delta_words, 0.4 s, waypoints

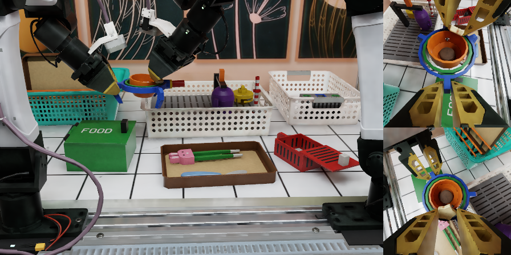R -70 214 848, -58 78 25, 39 0 92, 29. L -168 246 848, 69 72 12, 17 0 -99, 9. Camera 403, 0 37 93, 100 0 0

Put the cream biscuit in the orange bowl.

R left 11 up 24 near 1 tipaway 2 ccw 2 tipleft 6 close 11 L right 3 up 4 tipright 1 close 9
